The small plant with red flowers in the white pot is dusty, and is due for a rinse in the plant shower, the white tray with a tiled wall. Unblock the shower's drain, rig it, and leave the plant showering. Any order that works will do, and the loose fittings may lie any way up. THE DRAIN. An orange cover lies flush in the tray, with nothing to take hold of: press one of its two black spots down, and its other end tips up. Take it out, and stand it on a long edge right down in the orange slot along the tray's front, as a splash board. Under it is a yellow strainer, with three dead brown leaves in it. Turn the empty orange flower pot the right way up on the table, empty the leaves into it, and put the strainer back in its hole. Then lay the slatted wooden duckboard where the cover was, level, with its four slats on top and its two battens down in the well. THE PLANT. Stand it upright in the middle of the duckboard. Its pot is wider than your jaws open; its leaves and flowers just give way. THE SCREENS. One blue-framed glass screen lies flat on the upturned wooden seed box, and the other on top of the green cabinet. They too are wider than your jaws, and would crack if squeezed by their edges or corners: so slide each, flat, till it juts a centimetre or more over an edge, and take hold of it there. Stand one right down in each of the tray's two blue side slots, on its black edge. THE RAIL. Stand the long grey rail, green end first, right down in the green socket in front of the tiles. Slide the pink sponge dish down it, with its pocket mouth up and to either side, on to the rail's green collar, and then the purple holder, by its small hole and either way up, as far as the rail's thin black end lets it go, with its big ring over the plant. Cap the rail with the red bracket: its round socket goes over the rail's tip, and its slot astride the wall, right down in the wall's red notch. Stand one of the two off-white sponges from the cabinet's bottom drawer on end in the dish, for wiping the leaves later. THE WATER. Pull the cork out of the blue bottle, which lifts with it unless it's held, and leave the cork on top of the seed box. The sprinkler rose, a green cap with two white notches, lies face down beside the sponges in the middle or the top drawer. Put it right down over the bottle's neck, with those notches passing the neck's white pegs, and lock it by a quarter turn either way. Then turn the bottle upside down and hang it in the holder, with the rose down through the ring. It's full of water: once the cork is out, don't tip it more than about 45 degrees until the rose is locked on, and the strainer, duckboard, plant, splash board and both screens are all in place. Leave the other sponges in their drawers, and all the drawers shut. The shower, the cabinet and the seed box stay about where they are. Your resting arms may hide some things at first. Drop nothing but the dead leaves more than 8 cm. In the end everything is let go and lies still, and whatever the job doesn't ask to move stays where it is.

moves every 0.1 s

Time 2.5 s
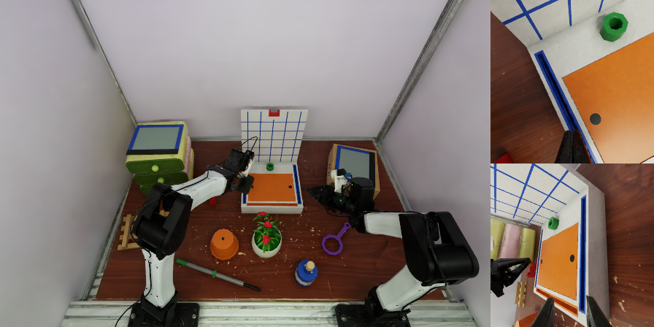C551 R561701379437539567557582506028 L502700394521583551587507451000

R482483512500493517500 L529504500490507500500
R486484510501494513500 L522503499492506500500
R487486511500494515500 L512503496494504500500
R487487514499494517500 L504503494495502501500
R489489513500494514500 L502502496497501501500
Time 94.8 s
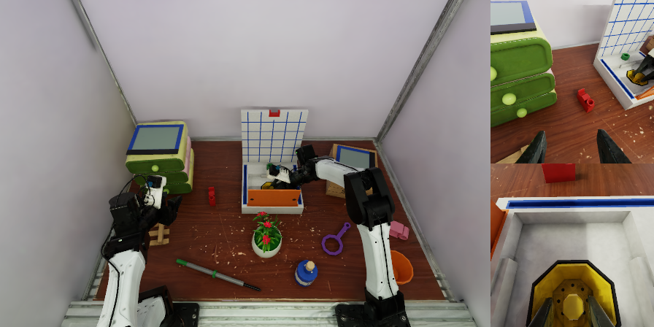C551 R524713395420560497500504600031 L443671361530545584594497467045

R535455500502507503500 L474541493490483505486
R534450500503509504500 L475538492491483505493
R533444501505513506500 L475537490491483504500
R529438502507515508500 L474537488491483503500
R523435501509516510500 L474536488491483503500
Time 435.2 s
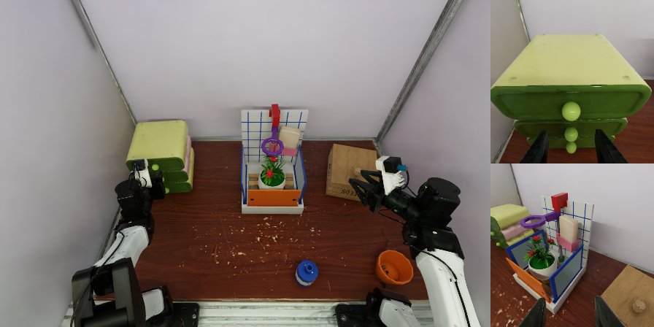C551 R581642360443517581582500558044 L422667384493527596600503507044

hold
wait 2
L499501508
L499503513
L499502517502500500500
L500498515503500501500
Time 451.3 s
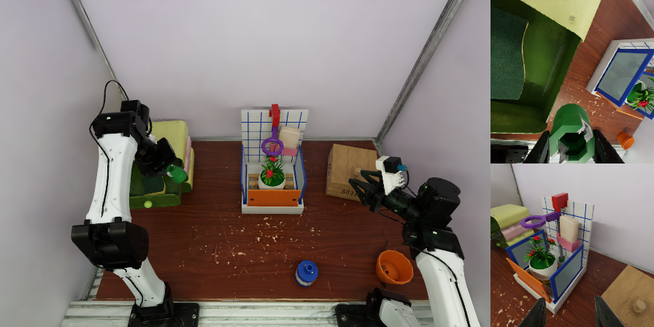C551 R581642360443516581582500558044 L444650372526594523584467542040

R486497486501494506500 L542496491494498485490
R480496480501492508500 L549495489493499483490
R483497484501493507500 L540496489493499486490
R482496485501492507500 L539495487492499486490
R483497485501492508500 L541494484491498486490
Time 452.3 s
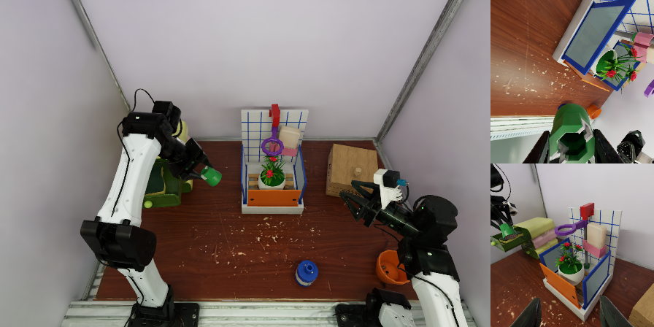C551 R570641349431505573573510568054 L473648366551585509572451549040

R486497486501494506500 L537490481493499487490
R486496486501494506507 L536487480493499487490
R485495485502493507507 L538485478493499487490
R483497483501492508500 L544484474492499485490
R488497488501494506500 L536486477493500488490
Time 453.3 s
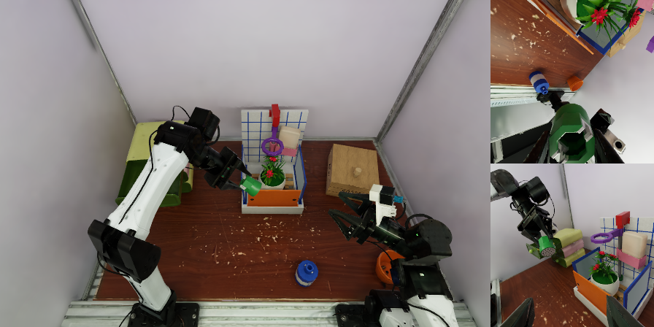C551 R558639338421492560559516579067 L500644353568573495562446557040

R491496490503495507500 L535483477492500487490
R488496487503494508500 L541484474490500486490
R492495491502496506500 L533485475492501488490
R493493491503497506500 L533483477492501488490
R493494491503497506500 L535481476492501487490
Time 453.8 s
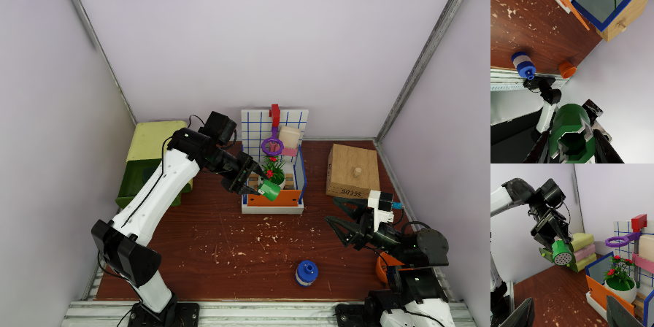C551 R553638333417484553550518585067 L513642347576564488556446563040

R492496490503496507500 L538482474492501487490
R494497492502497506500 L532483475493502488490
R495497495502498505500 L526484478494502490490
R495497496501498504500 L520485480495502491490
R495498497501498504500 L518488479496503492490
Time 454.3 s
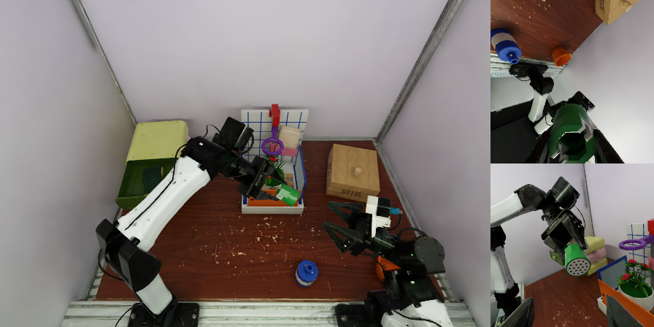C551 R549637329414479547543519588067 L525641341580557483553446566040

R496500498500499504500 L516489477496504493490
R497501499500499503500 L513489479497503493490
R498500500 L510488481497503494490
R498500500500500502500 L508489482497503494490
R498500500 L508488483498503494490
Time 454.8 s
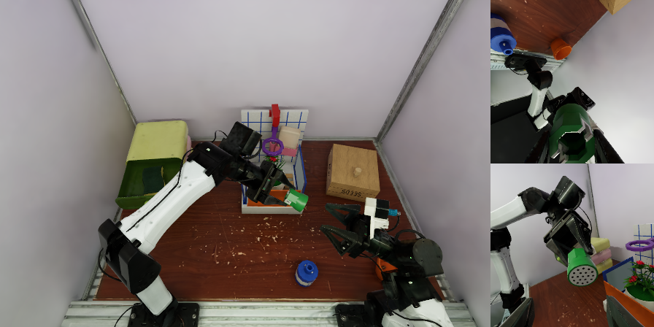C551 R547637328413477544540520589067 L529641338581554480552447567040

R498501500500500502500 L508490483498503494490
R498502501 L508490482498503495490
R499502501 L505490484498503495490
R500501502 L503489486499503495490
R501500503 L501490488499503496490
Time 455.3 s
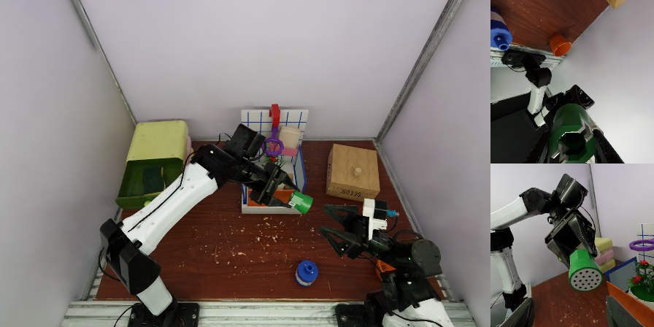C551 R546638328413476543539520590067 L531641336582553478552447567040

R501501502 L500491487499503496490
R501501502 L500491487499502496490
L500491487499502496490
L500491489499502497490
L500492493500502497490
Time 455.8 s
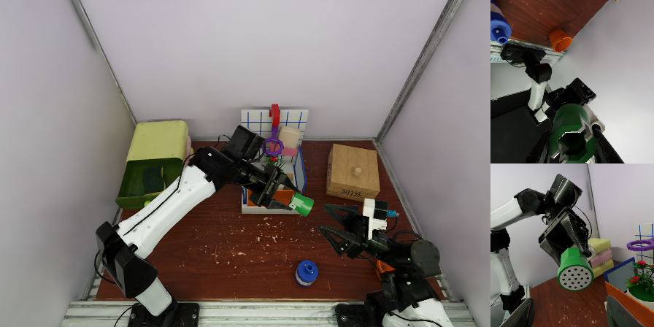C551 R547638328414476544540521589067 L531639333583550476552446566040

L500497497
L500500500
hold
hold
hold
R494497505501501501500
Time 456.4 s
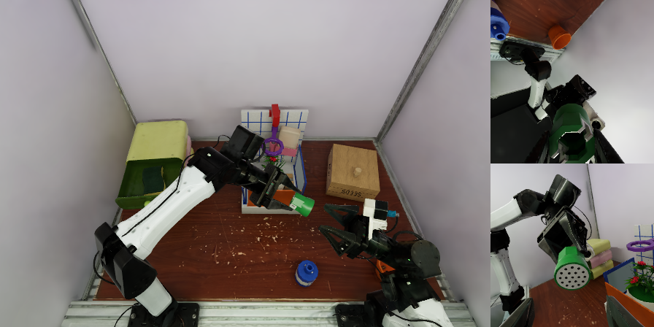C551 R547638328414475544540521589067 L532638333584549475551445566040

R489494510502502502500
R491494511502502501500
R492494514502503500500
R492491511503503500500
R491488509504502501500
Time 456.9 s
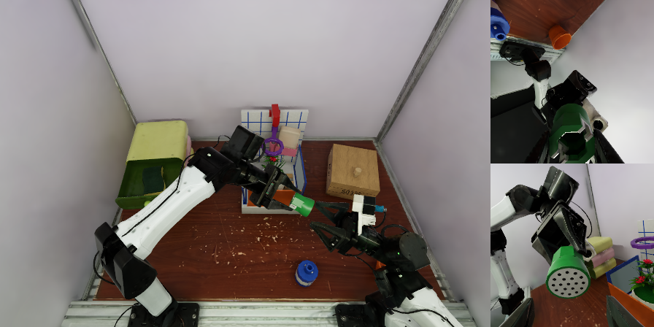C551 R541640331413476544538524589067 L532638333584549475552446566040

R493486506504501501500
R496483506505502501500
R496482504506502501500
R494482503506501501500
R493485503505500501500
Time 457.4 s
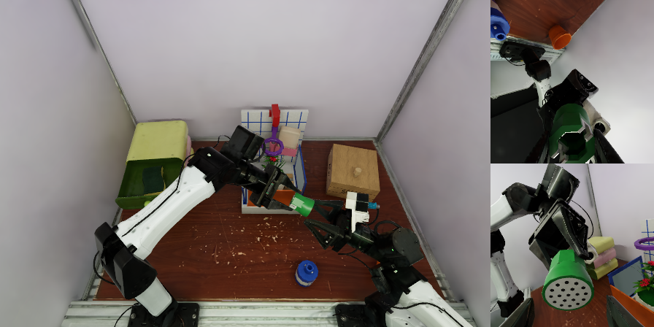C551 R538639333413476544538525589067 L532638333584549475552446566040

R493486504504500500500
R495486503504500501500
R498484502505501501500
R500485501505501501500
R500485501505501501500
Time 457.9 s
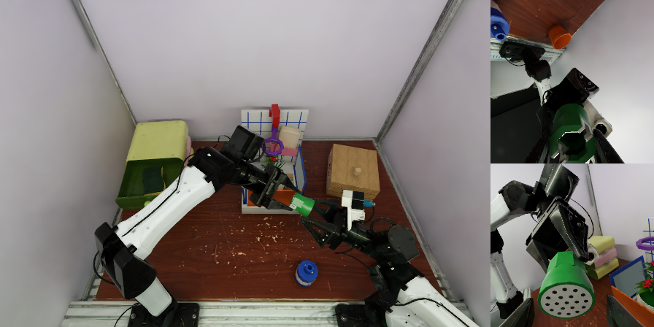C551 R537640334413477544538525589067 L532638333584549475552446566040

R500485500505500501500
R500486500505500501500
R500488500504500500500
R500494500
hold
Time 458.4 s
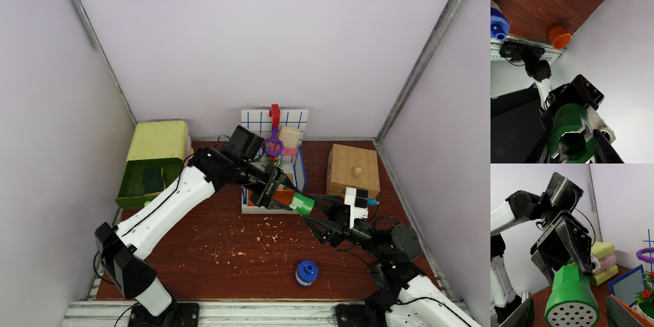C551 R537635334414474543538521590067 L532638333584549475552446566040

R500503500
R499503500
R499503500
R499503500
R500503500
R500503500
hold
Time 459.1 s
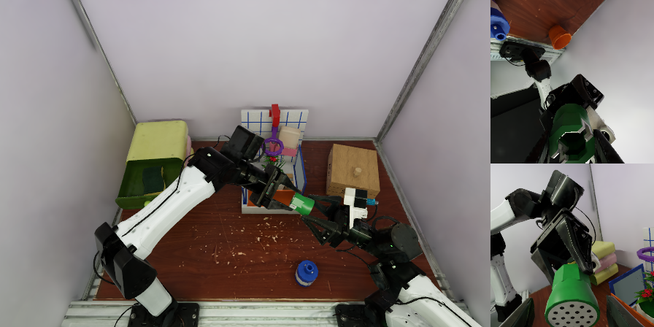C551 R537635334413475543538521590067 L532638333584549475552446566040

hold
R500501500500500501468
R500500500500500501468
R500500500500500501483
R500500500500500500489
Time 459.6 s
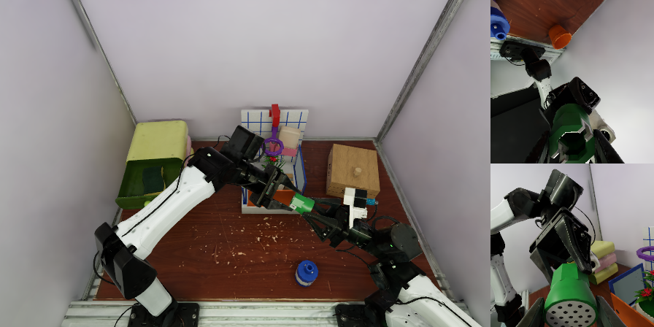C551 R537636334413475543538521590046 L532638332584549475552446566040

R500500499501500500489
R500500499500500500489
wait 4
L500500500500500501519
L501500500500500501519
L500500501500499501514
hold
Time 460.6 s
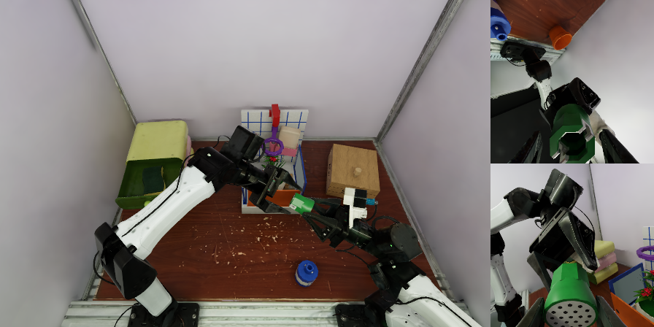C551 R537636334413475543538522590046 L531638333583550476552446566057

hold
hold
L488491502501501499500
L475483505502503498500
L475482504503503498500
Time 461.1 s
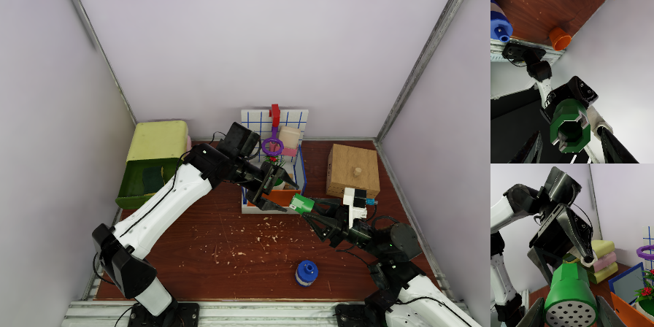C551 R537636334413476543538522590046 L528635335584550477551444565057

L471489502509506495500
L469499496514510494500
R501512503493504499490 L471504494520512492500
R502524506485508498490 L475504494523512491500
R504520506479511498490 L483507492526513489500
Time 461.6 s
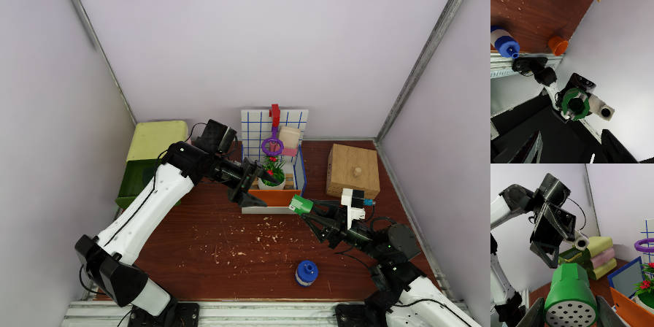C551 R537638334414478546540525588046 L518635337585549480552432552057

R505512506475514499490 L487510494527513488500
R506502508473516500490 L489513496528513488505
R508491510473517502490 L491513498529513487505
R510491512473519502490 L492514498530513486500
R510497512472519501490 L493516498531513486500
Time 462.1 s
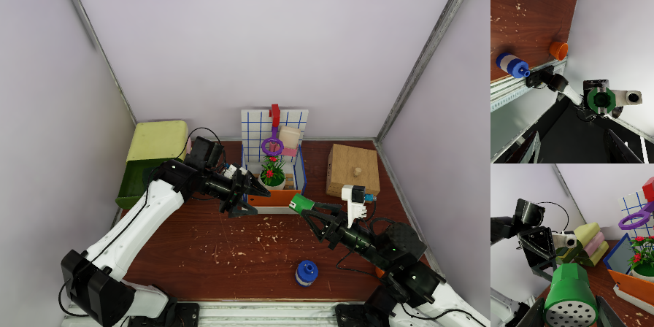C551 R538639333422494563551552568046 L512643335588545483548414520061

R507506511471518500490 L494517497532513486500
R506510510471517499490 L496517497532513486500
R506515508471517498490 L497519496532513486505
R506516506472516498490 L498520496532513486505
R506519502473515497490 L500521496533513486505
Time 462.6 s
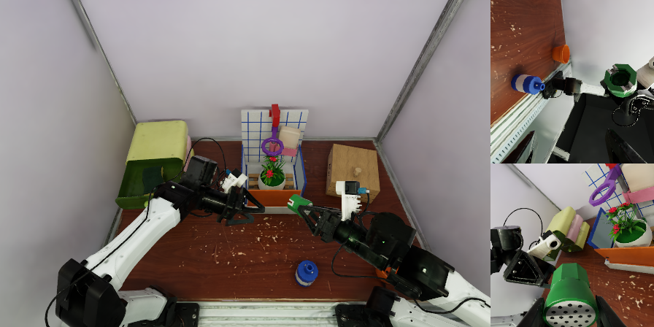C551 R539645333434520572562570536046 L510653332591539484537408486066

R505521500473515496490 L501521496533512485500
R505525497474514494490 L502522496533512485500
R505527495475513493490 L503522495534513485500
R507531492476512492490 L505521495534513485500
R508532490477512491490 L506521495534512485500
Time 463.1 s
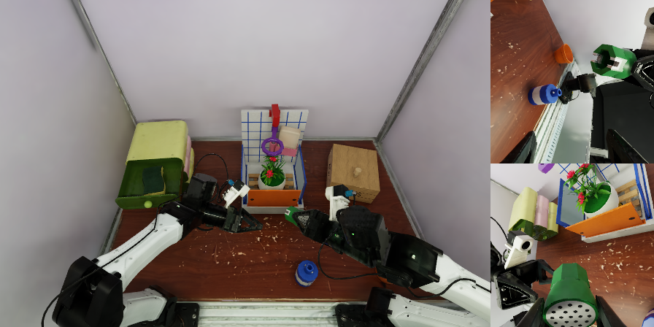C551 R539656330447548569571570506046 L511664330593533484524413456068

R510530487478512491490 L509524494534512485505
R510529487479512490490 L510526494533512486505
R512529485479512489490 L513526492533513486500
R514529484479512488490 L514525491533513486500
R516527482479513488490 L515524490533512485500
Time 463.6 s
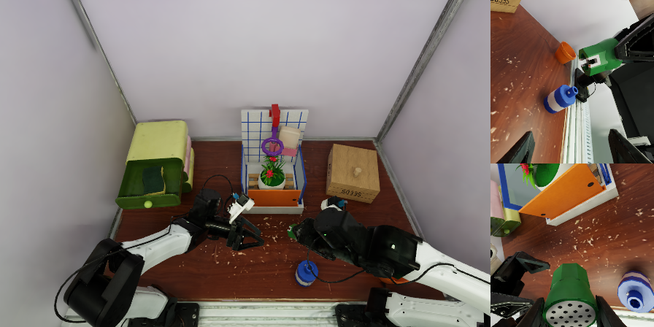C551 R541669323463573557579557478046 L514676327595527483506430428072

R517525481479513488490 L516523489533512485500
R518523479478513488490 L517523489532511486505
R518522477478513488490 L518521489532511486505
R519518476477514488490 L519521488531511486500
R520516476477515488490 L519522488530510487500
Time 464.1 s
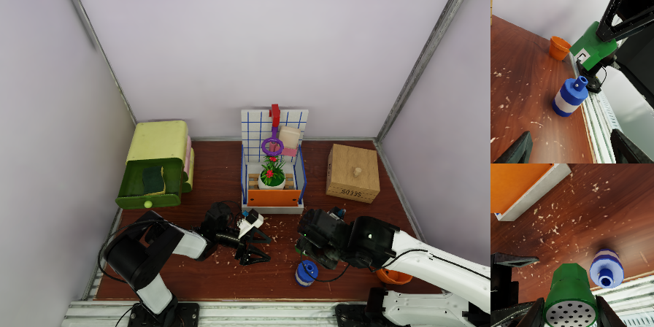C551 R547679314485591538581534452046 L521690321595521475486457411076

R519512477477516489490 L521521488530509487500
R518510476478517490490 L522521489530508488500
R515506479478518492490 L524518490529508488505
R512504480479518493490 L526515493528507488505
R509501485484514495490 L519506497522505489500
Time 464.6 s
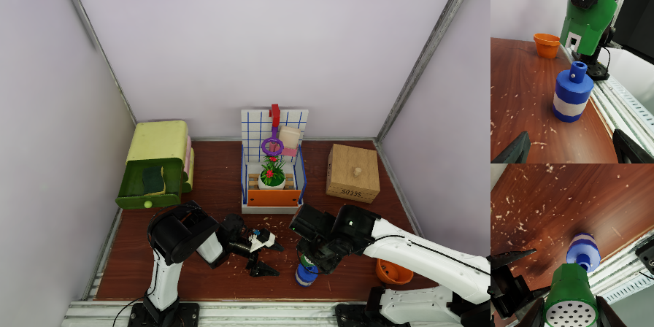C551 R549681307497598517571514431046 L530699314593518469471486405080

R508501487487511495490 L517505496517503492500
R508501490489509496490 L515505495512503494500
R508501493491508496490 L517508493509503496500
R508501494492507496490 L514510494507502497500
R507501494493506496490 L510510495505502498500
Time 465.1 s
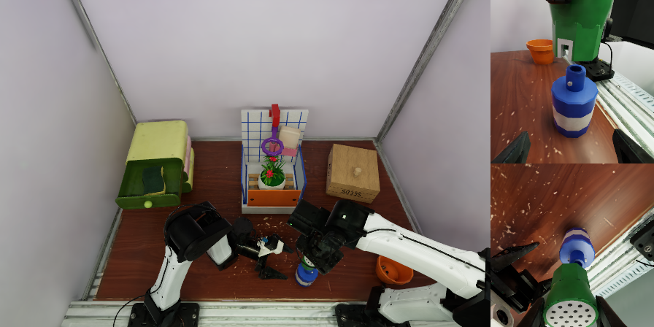C551 R549682305499600509564508424046 L536701312593517467467499406080

R507500494493505496490 L507508496504501498500
R506502494494503497490 L504506497503501498500
R507504494495502497490 L502504497
R507507494496502497490 L500504497
R507510494496501496490 L500504497
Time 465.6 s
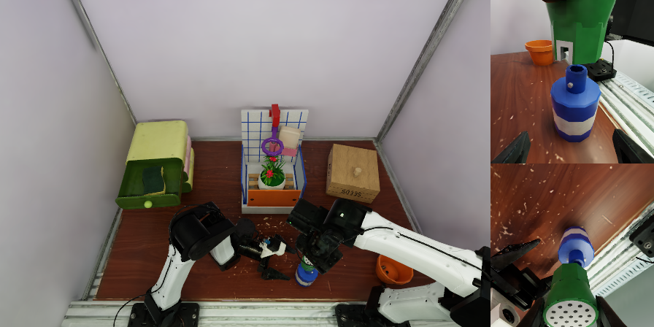C551 R549683305499600507562506422046 L537702312593516467466501406080

R508509494496501496490 L499504497
R508506494496501496490 L499504497
R508504494496501496490 L499504497
R508504494496501496490 L499502498
R508504494496501496490 L499502498
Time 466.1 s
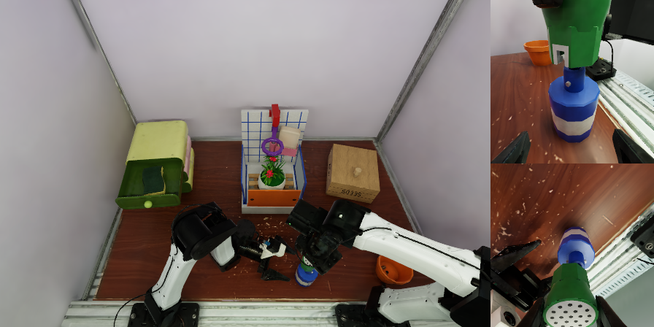C551 R549684305499600507562506422046 L538703311593516466466503406080

R508504494496501496490 L499501499
R508504494496501496490 L499502499
R507503495497501497490 L499502499
R505502496498501498490 L499502499
R503501498
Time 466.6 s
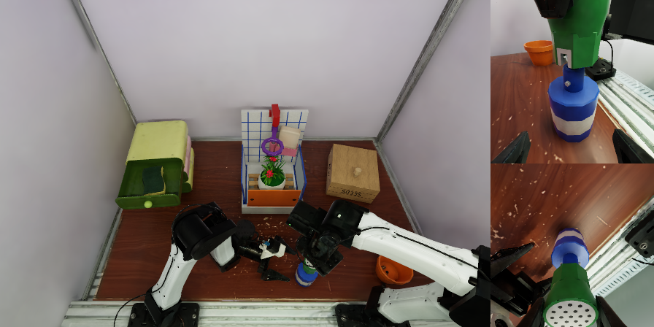C551 R550685304502600504561502421046 L537703311593516466466503406080

hold
hold
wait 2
R500501500 L507502498500499499500
R499502501501501500490 L514503497500498498500
R499502501 L517505495
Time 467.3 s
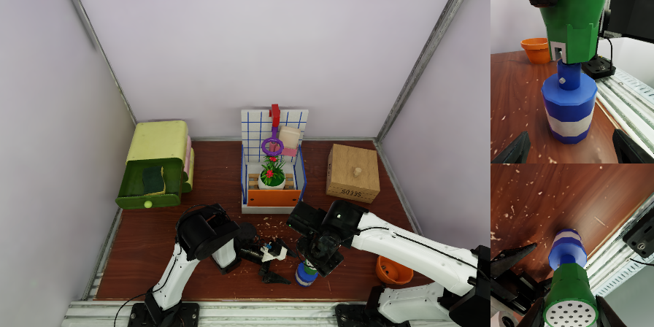C551 R551685303503600503561501420046 L539705309593517466465503406081

R498502502 L518503498499498497500
R498502502 L516499501499498497500
R497501502 L512497503499498497500
R497500502 L511496503500498497500
R496500503 L511495502
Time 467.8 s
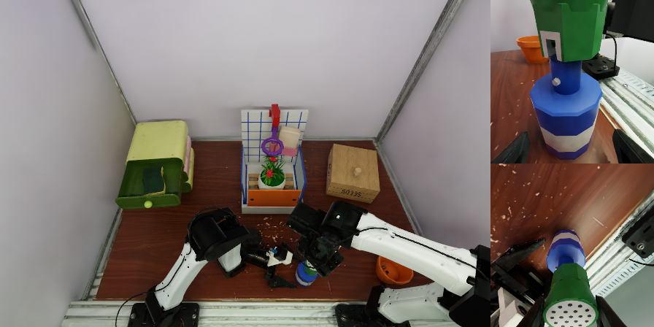C551 R551686303503600502560500420046 L543708307593516467466502406081

R497500503 L511496502
R497500503 L511495501
R498500502 L511495501499500498500
L509496502
L507496503
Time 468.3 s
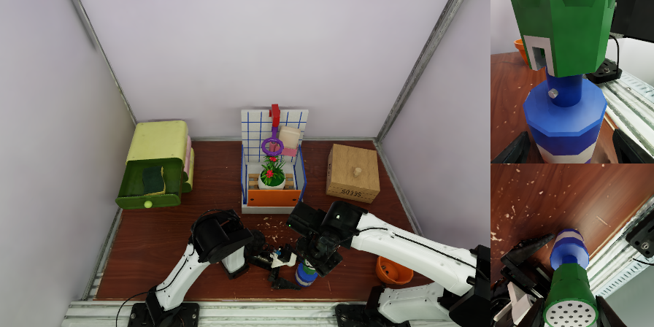C551 R550686304502600503560502420046 L546708306593515466466503406081

L505496503
L504496503
L504496503
L504495503
L503496502
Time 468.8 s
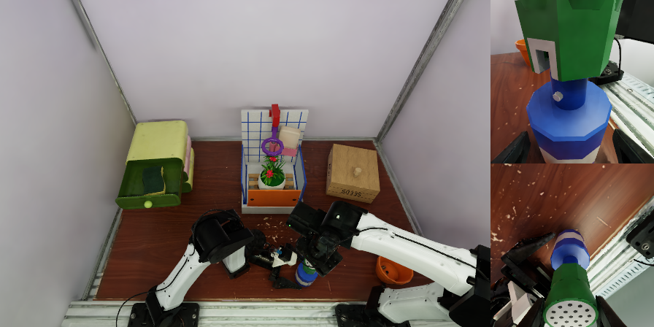C551 R550686304502600504560502420046 L546708306593514466466503406081

L502497501
L501498501
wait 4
R501500500500499499490
R501501499500497499490
R501503499
R501504499
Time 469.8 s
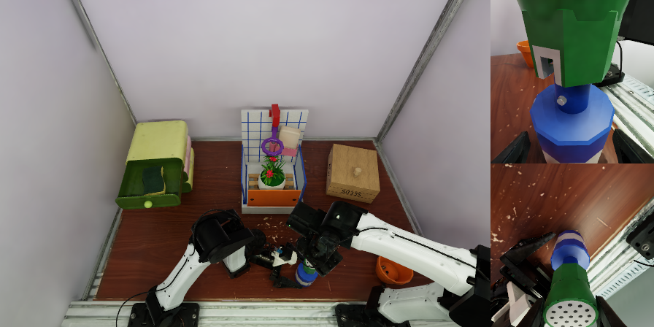C551 R551686304502600504560502420046 L547707307593514467466502406081

R500505499
R499505500
R499505500
R499505500
R499506500
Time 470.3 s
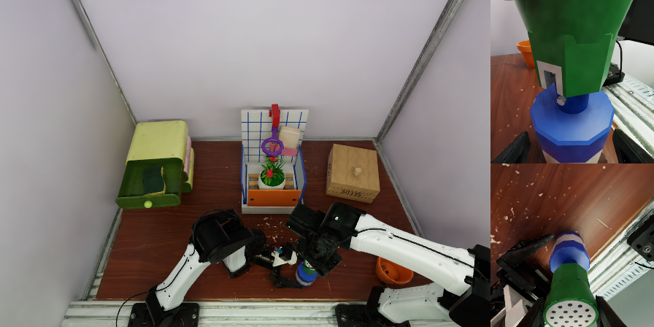C551 R551688304503600504560502420046 L547707307593514467466502406081

R500507500
R500509500
R500510500
R500507500
R500507500
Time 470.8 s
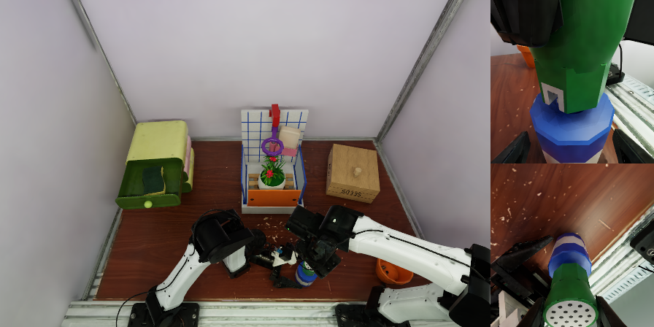C551 R551690304503600504560502420046 L547707307593514467466502406081

R500508500
R500507500
R500508500
R500508500
R500507500
